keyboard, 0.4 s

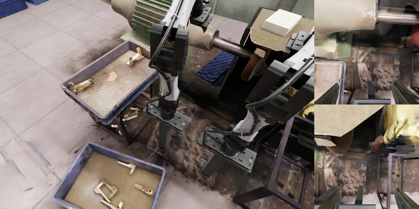R 484 354 465, 30 86 41, 83 -2 -55, 78. L 163 357 680, 27 87 41, 83 0 -56, 78. Camera 1031, 0 80 60, 100 0 0

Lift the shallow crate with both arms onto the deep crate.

R> a46 r9 w4 q8 l2 x13 L> a20 f15 w20 k4 q8 j1 x14
